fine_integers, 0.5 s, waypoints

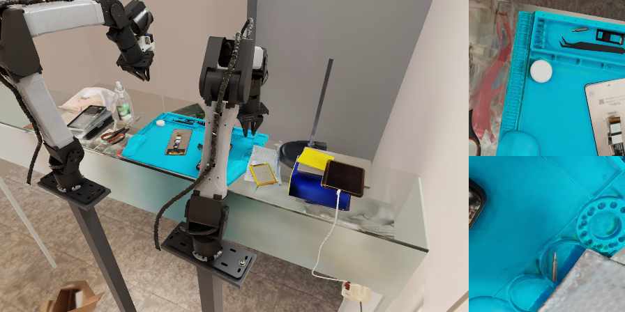R 397 -144 86, 1 0 -100, 71 -70 0, 23. L 342 213 223, 42 11 -90, 25 -97 0, 13. Camera -332 -470 591, 71 37 -60, 47 -88 1
39677,-14446,8592,28975,12133,190,2326,34178,21256,22292,-29865,-3848,-6842,1330

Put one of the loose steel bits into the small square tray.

40648,-14591,3464,29050,11875,541,1570,34178,21258,22292,-29865,-3848,-6842,1366
